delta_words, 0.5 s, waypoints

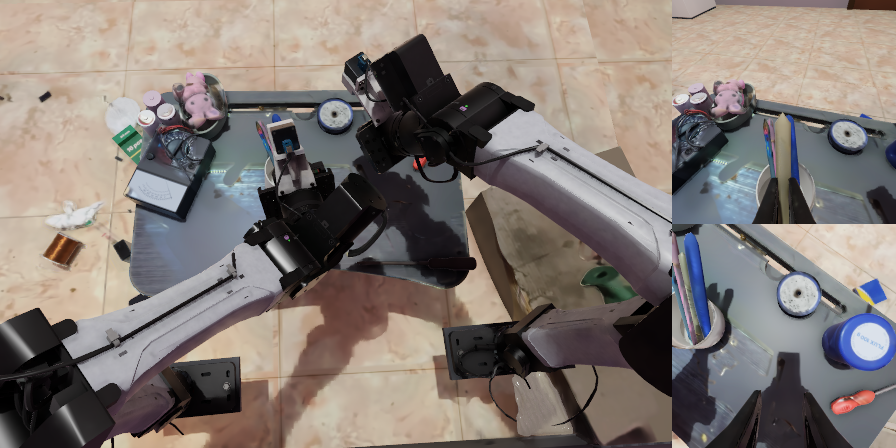R 75 570 292, -29 88 38, 80 0 60, 31. L -58 559 249, -29 42 86, 95 3 31, 9. Camera 966, 3 97 26, 100 -3 0

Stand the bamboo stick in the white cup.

R right 0 close 1 L left 33 down 10 away 61 tipnear 1 ccw 1 tipright 1 close 9
